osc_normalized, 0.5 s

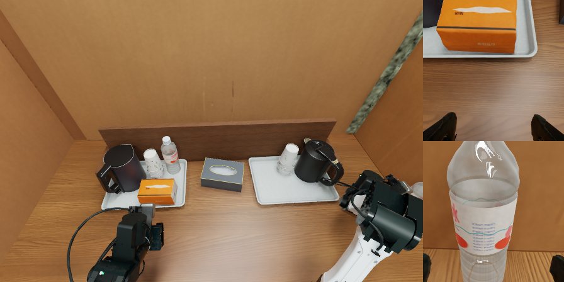R 301 -648 121, -2 -99 -17, -100 1 4, 87. L 216 233 153, 71 1 -70, 1 -100 0, 54. Camera -43 31 820, 69 0 -73, -2 -100 -2

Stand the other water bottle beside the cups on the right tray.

[-0.002, -0.035, -0.011, -0.003, -0.007, 0.004, -1.00, 0.000, 0.000, 0.000, 0.000, 0.000, 0.000, -0.24]
